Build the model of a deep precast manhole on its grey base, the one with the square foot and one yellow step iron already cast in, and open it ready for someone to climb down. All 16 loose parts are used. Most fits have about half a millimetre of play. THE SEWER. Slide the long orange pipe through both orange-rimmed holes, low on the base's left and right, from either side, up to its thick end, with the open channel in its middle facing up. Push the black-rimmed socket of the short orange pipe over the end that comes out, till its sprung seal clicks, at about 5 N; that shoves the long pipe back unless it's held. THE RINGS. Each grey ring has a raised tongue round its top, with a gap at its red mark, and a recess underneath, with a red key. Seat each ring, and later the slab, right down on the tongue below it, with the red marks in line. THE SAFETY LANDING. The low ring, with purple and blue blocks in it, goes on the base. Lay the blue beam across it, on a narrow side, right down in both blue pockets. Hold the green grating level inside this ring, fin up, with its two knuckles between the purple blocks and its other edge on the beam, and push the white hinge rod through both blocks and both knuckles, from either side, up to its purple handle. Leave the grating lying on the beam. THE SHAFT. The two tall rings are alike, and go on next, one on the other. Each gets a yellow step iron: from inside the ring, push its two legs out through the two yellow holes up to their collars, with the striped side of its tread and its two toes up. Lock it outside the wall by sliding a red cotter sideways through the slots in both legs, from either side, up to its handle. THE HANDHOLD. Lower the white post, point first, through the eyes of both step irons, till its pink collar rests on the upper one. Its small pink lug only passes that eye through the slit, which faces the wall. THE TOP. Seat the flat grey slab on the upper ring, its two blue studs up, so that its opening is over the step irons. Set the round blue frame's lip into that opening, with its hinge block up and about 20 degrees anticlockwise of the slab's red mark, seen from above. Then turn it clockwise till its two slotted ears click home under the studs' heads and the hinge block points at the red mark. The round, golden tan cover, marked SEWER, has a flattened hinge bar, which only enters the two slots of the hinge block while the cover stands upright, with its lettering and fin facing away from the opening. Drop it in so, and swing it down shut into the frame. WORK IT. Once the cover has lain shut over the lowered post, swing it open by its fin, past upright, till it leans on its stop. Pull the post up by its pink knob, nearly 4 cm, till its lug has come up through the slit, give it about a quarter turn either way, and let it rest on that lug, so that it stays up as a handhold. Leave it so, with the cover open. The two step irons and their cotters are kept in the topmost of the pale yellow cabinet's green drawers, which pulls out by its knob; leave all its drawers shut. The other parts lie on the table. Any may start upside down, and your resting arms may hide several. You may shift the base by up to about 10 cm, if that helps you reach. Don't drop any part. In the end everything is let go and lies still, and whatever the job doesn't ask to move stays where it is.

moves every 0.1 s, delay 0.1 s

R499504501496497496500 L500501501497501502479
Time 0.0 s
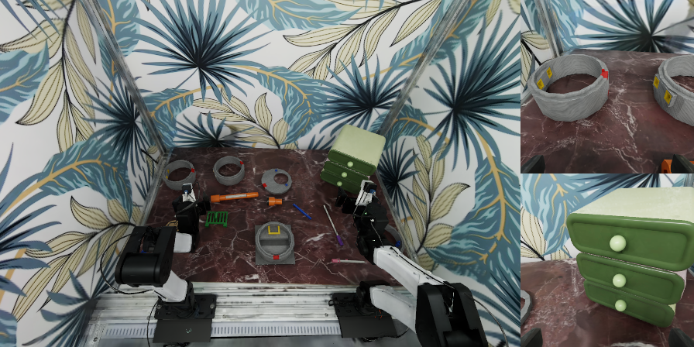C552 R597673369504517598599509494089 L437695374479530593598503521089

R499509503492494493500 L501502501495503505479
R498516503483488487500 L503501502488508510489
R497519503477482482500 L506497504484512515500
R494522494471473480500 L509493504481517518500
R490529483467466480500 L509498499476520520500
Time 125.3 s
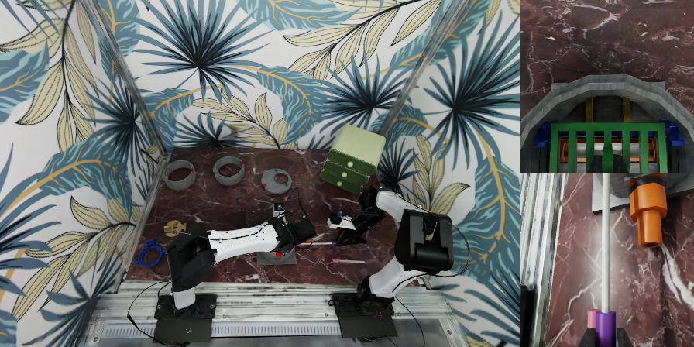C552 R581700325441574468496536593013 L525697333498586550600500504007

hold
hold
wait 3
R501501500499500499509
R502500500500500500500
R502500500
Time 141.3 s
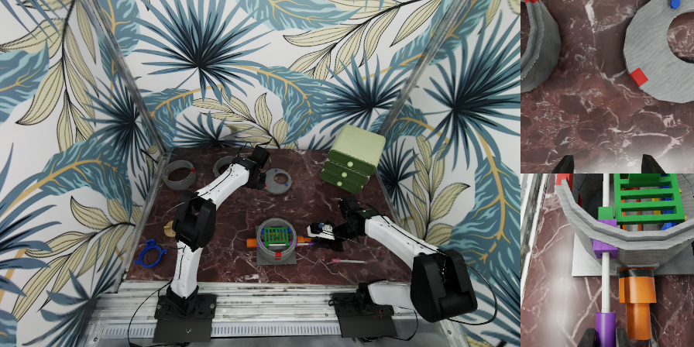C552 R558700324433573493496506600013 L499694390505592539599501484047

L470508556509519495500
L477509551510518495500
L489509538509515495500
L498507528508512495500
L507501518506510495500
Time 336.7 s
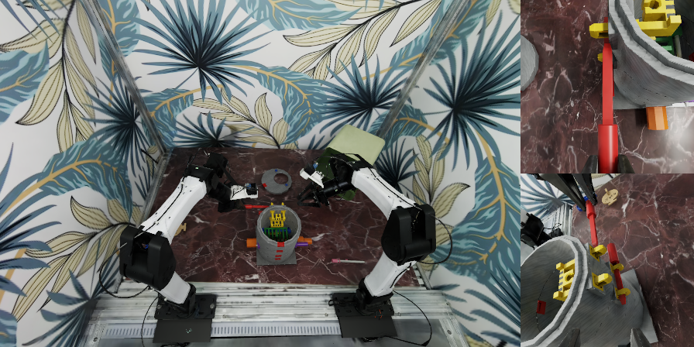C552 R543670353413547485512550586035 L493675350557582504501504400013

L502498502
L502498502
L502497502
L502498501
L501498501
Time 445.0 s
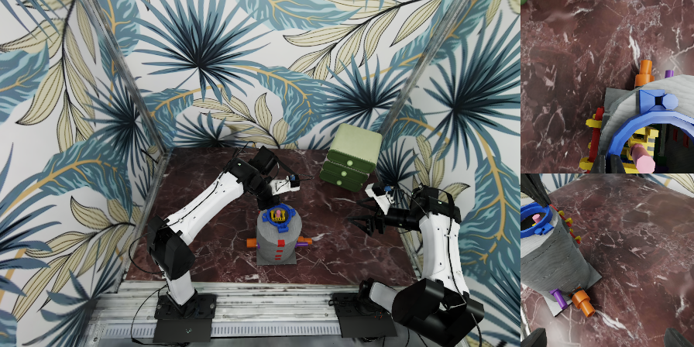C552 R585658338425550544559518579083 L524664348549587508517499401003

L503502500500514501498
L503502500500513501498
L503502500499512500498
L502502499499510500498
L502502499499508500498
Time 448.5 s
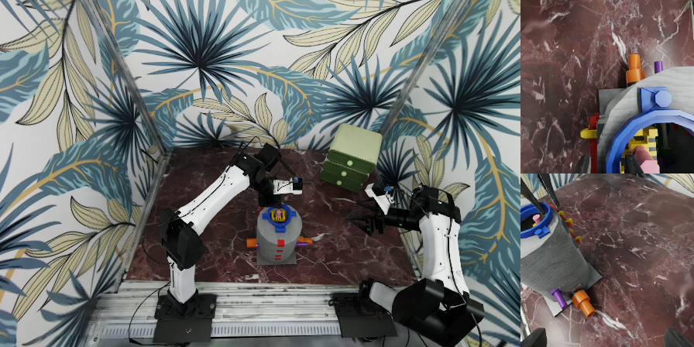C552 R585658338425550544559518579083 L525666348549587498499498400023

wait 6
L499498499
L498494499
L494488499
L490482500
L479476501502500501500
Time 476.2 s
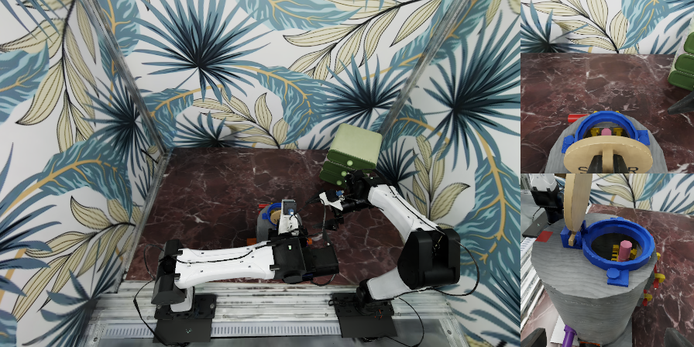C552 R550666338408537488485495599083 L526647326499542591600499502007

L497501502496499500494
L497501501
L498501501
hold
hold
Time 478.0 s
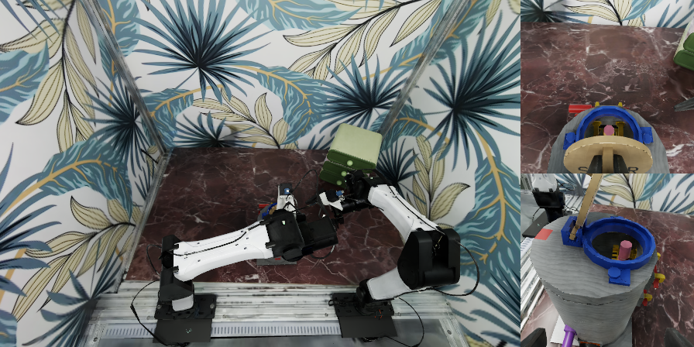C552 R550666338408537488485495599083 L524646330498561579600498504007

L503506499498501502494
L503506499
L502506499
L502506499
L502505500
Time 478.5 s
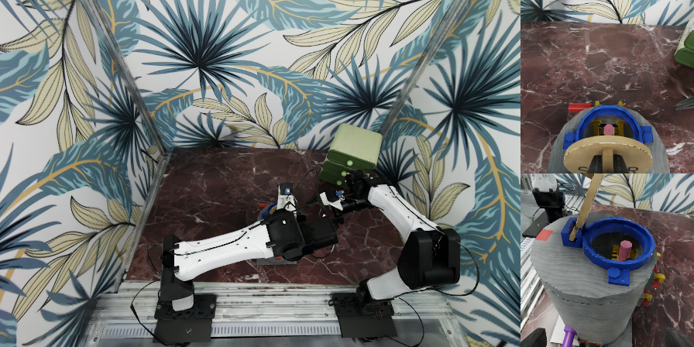C552 R550666338408537488485495599083 L525646330498562579600498503007

L502504500
L501503500
L501502500
L501502500
L501502500
L501502500
hold
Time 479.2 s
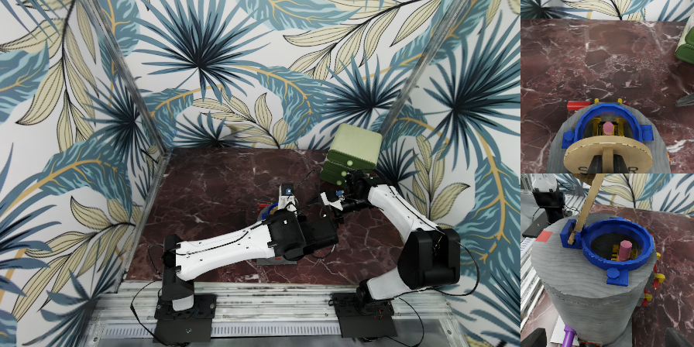C552 R550666338408537488485495599083 L525647330498563578600500503007

hold
hold
L500501502499500500509
L500502505498500500500
L499503507496500500500
L499505509495500500500
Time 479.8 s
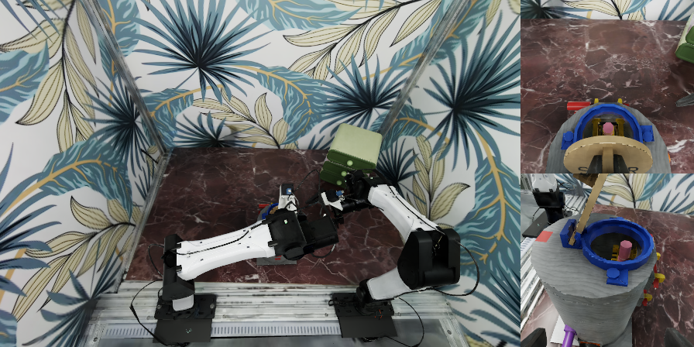C552 R550666338408537488485495599083 L525648331498563577600500503007

L499506510495500501500
L500506508496500501500
L500507508495500501500
L500507508495500501500
L500507507495500501500
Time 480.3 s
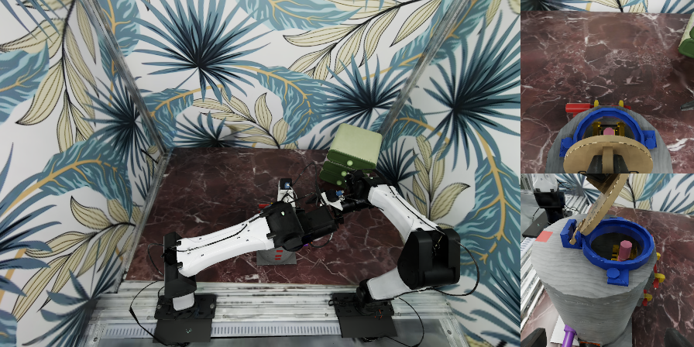C552 R550666338408537488485495599083 L525649334498568574600499503007

L500508507495500501500
L500509507495500501500
L500509506495500501500
L500509506495500501500
L500510506495500501500
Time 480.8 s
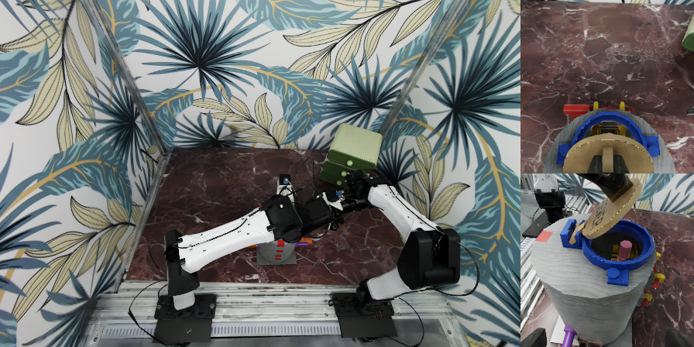C552 R550666338408537488485495599083 L524651336498572570600499503007

L500510505495501501500
L500510505495501501500
L500511505495501502500
L500511505495500502500
L500512505495500502500
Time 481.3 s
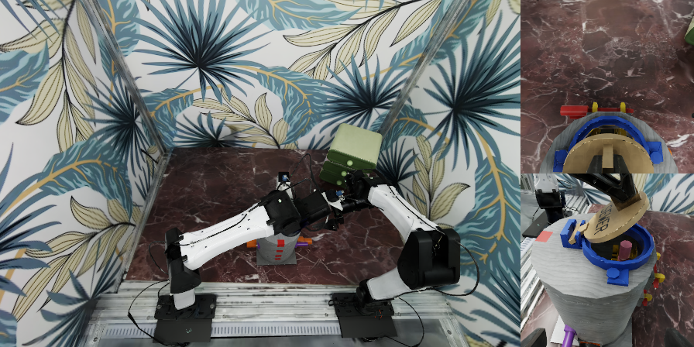C552 R550666338408537488485495599083 L524653339498575566600499503007

L500511504494501501500
L500509502495501501500
L500509502495501501500
L501510502494501501500
L501511502495500501500
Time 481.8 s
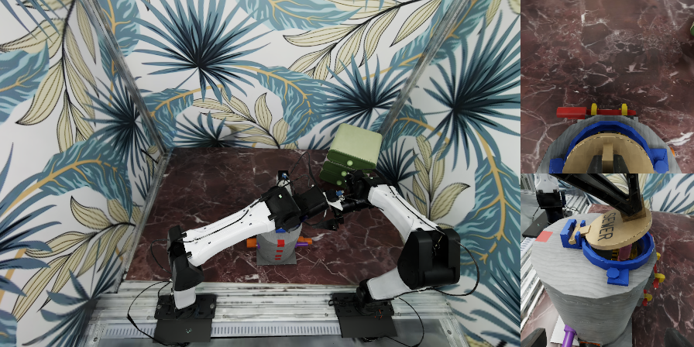C552 R550666338408537488485495599083 L524656340498578562600500503007

L500511501494500501500
L500511500494500501500
L500510500495501500500
L501510500495501500500
L501511499494501501500
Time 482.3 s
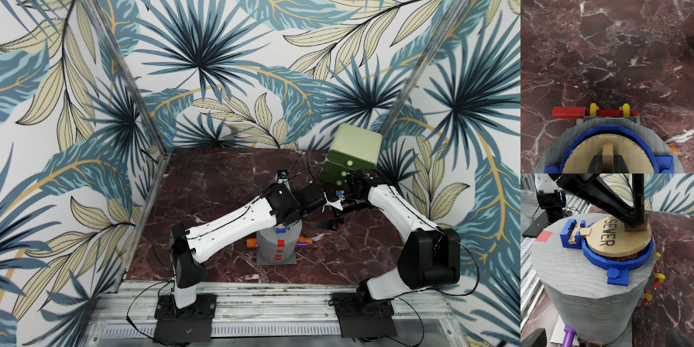C552 R550666338408537488485495599083 L524659342498582557600500504007

L500512499494501501500
L500510498496501501500
L500507498
L500505497
L500504497
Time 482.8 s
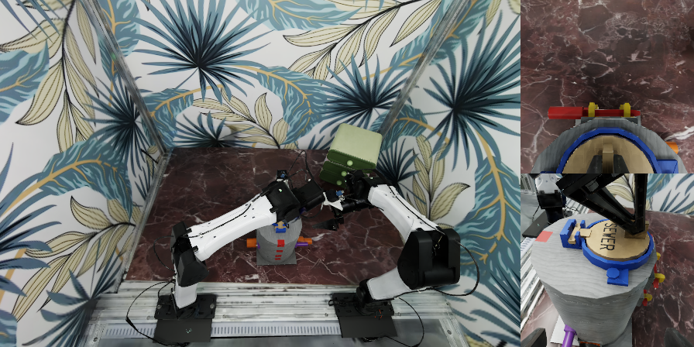C552 R550666338408537488485495599083 L524661342498584554600500503007

L500504497
L500504497
L499504497
L499503498
L499502498
L499502498
L499502498499500501514
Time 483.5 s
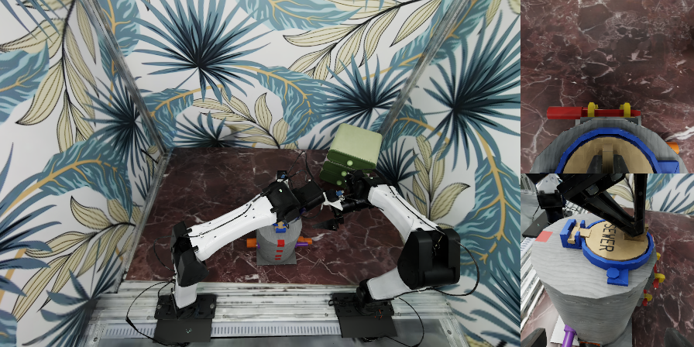C552 R550666338408537488485495599083 L524661342498584554600500503007

L499501498499500501514
L498499500500500501508
L499496502
L500496503
L500496503
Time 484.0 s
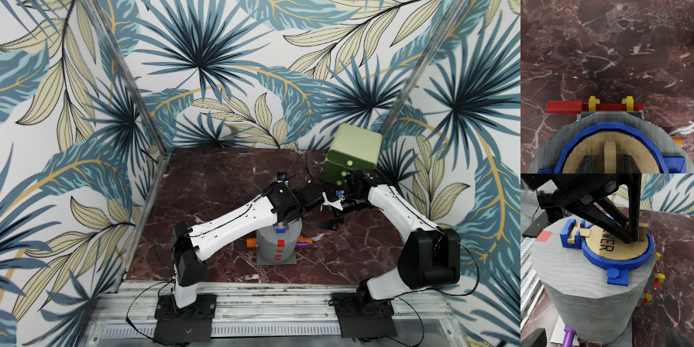C552 R550666338408537488485495599083 L524663341497586552600501503020

L500496503
L501496502
L501496502
L500496503
L500496503
L501497502
L501498501
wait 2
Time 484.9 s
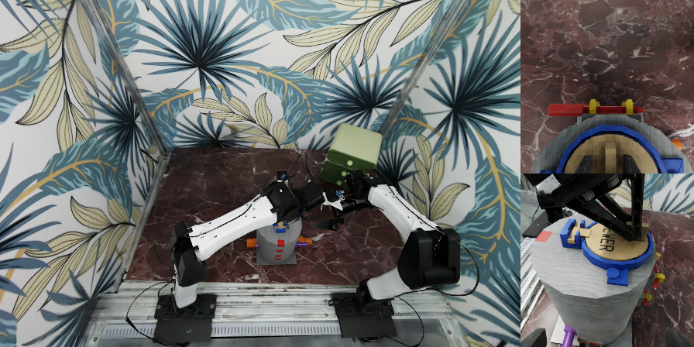C552 R550666338408537488485495599083 L524662342497585553600501503020

hold
R498499505498500495460 L501497498
R496499510495501491460 L501494496
R491496521492504481460 L498487494499501500500
R487496528488507473477 L494483492497501500500
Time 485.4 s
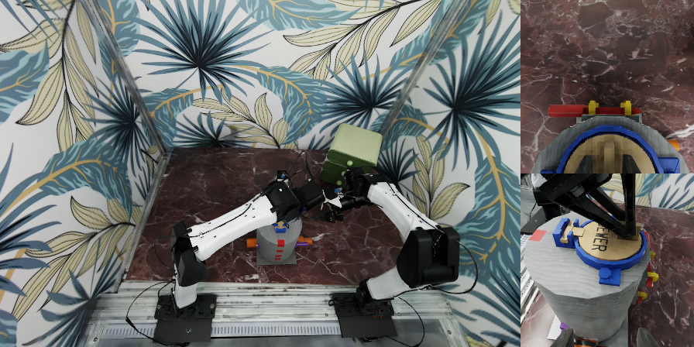C552 R550665340410541488485496599039 L524660342498585553600500503020

R484492537487516468486 L481477500493505499500
R484491543486524465500 L469475507489509499500
R484487546488534467500 L453471515487515497500
R484482551491540470500 L443462518487519493500
R484476548494547477500 L437449511492527488500
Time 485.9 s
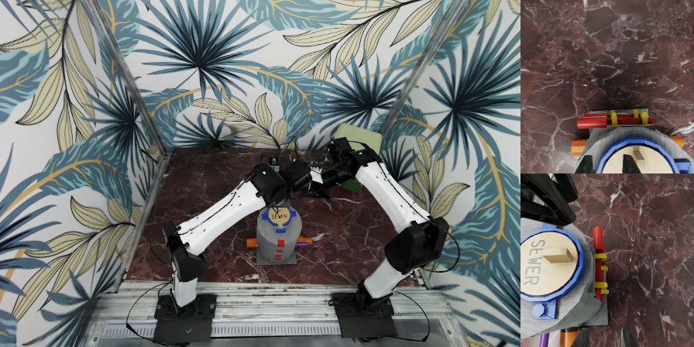C552 R540656356428570499504506600021 L514652348501588547600499499020

R483471547497551483500 L439440504498533484500
R483475531495553488500 L442443493504538484500
R482479518494554492500 L448447487509540485500
R483496493489553494500 L456471480510541488500
R484507475485553494500 L463491478510542489500
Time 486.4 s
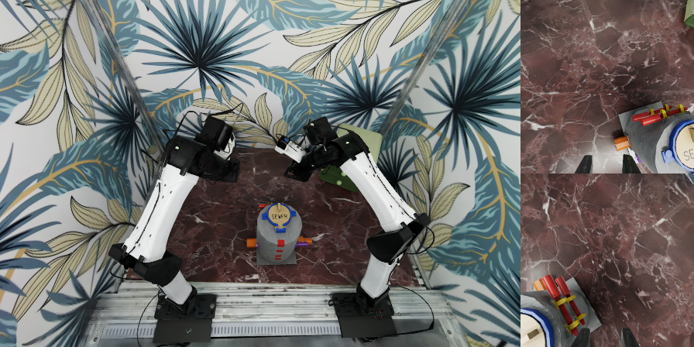C552 R529645366450582528555505583021 L483632355525586545595486474020

R489514464485552494500 L470519473508541488500
R493513460488551494500 L475533475509539485500
R499510462493550495500 L482538474514535481500
R502508463498548496500 L487533475520531478500
R506509471501544496500 L493526475528525476500
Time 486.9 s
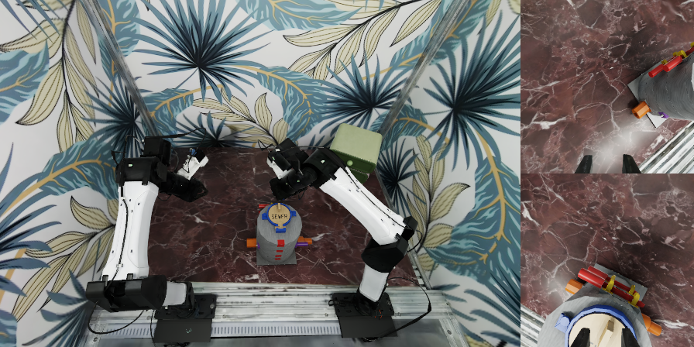C552 R521649347474591531590511543021 L461648345548582532580474446020

R509509477504539495500 L496521476534520476500
R510507490505530496500 L501511482534515480500
R510508500505522496500 L505501488532511483500
R508508506504515496500 L509490497526509488500
R505507507504509496500 L510487499520506490500
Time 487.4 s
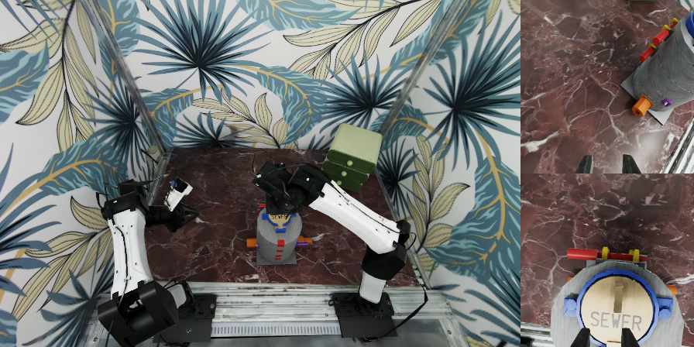C552 R522653338491593536599506509021 L454662336567562541567475430020

R502505506504506497500 L511485500514505492500
R501503506504504498500 L510487499510503492500
R500502506504502498500 L509489499507502492500
R500502505504502498500 L509490498506501492500
R500502505504501498500 L508491498505501493500
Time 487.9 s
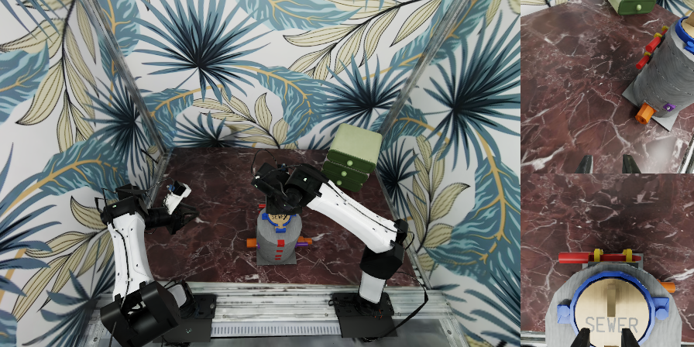C552 R523654338494593537600505503021 L455660336570556545563481425020

R499502504504501498500 L506492499504501495500
R499502503 L504494500502501496500
R498500503 L502497500
R498500502
hold
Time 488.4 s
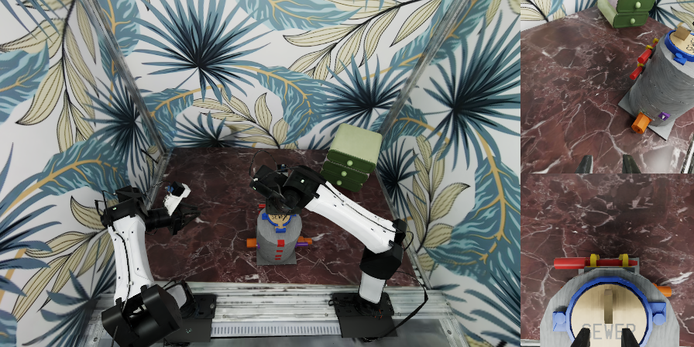C552 R523654339497592540600502503021 L457658336573550547561482423020

hold
hold
hold
hold
hold
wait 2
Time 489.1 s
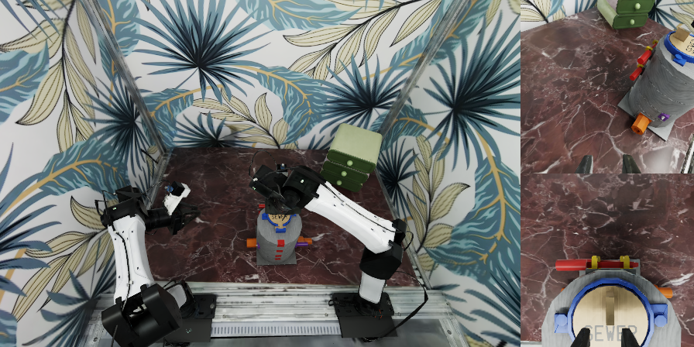C552 R523654339497591540600502502021 L457658336573550546561481423020

hold
R501502501499500500500
R502504503498500499500
R503507504
R504509506497500498500
R503507504
R502504503
R502502502
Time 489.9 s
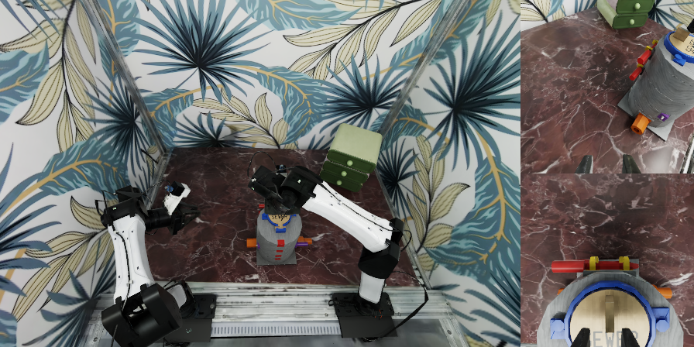C552 R523656340499592539600500502021 L457658336574550546561481423020

R502501501
R502500501
hold
hold
R501504502
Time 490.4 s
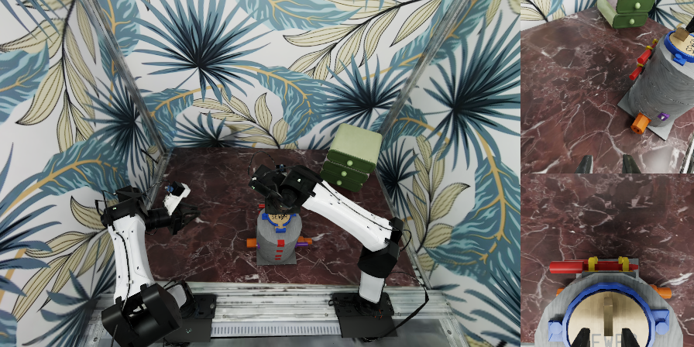C552 R523657340499592538600500503021 L457658336573550546561481423020

R500507503
R500509504
R500505503
R499503503502499501500
R499502503
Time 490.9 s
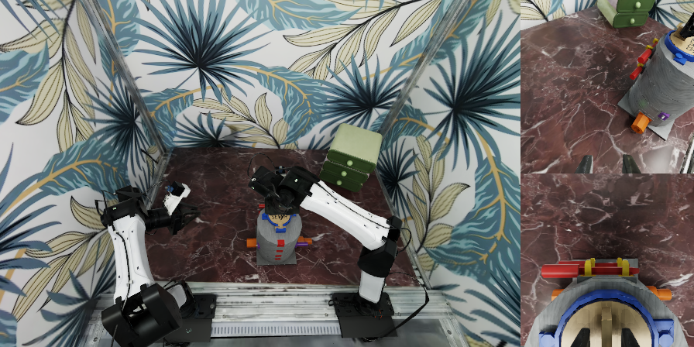C552 R523661341500593537600499503021 L457658336573550546561481423020

R500502503
R501501504
R501497503502500502500
R502496502
R502496501
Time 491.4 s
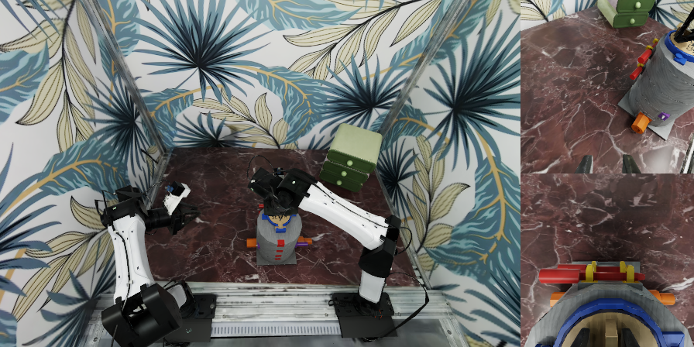C552 R523663342500593537600499504021 L457658336573550546561481423020

R502496500
R502496500
R502496500
R502496500
R502496500
R502496500
R502496500
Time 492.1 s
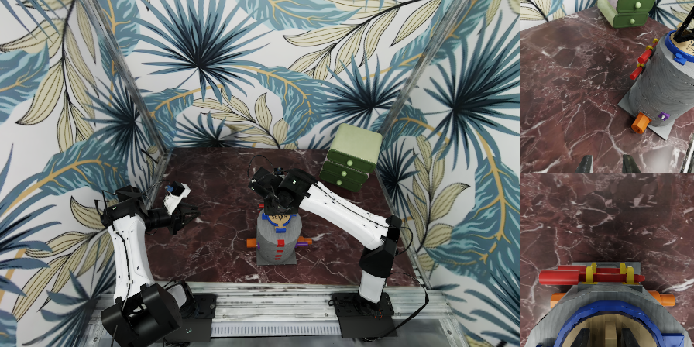C552 R523663343499593537600499504021 L457658336573550546561481423020

R501496500
R500497500
hold
hold
hold
R500499501500500501486
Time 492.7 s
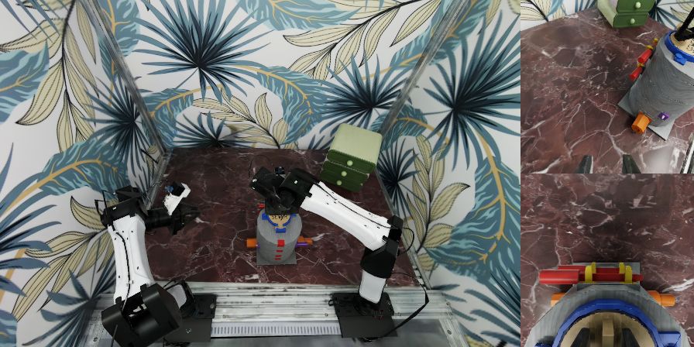C552 R523662342499593538600500504021 L457658336573550546561481423020

R500499501501500501486
R499499500500500501493
hold
hold
hold
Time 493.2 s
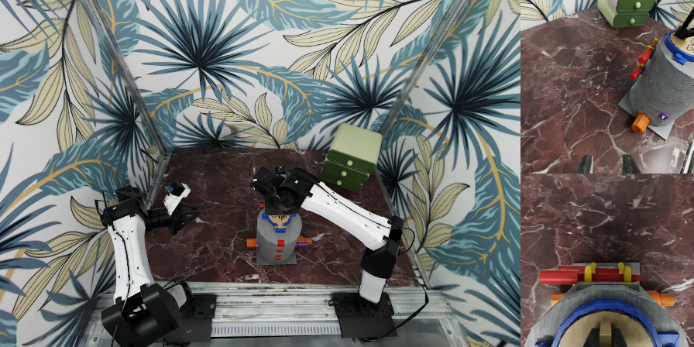C552 R523662343499593538600500504007 L457658336573550546561481423020

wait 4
R500497499506500500495
R500494498511500500495
R501493500513501500495
R499491499516501500509
R499491500517501499500
R500493499516501499500
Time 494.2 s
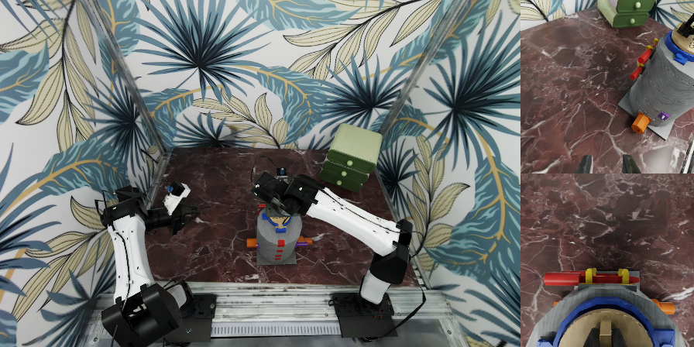C552 R524660342497587548600501504007 L457658336573550546561481423020

R500491499517501499500
R500492498517501499500
R500493498516502499500
R500493498517502499500
R500493497517502499500
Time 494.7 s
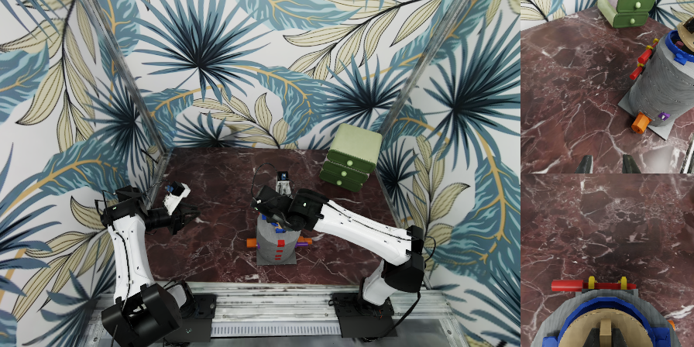C552 R524657341497576564600501505007 L457658336573550546561481423020

R500493498516501499500
R500493497517501499500
R500494496518501499500
R500494497516502498500
R500495496517502498500
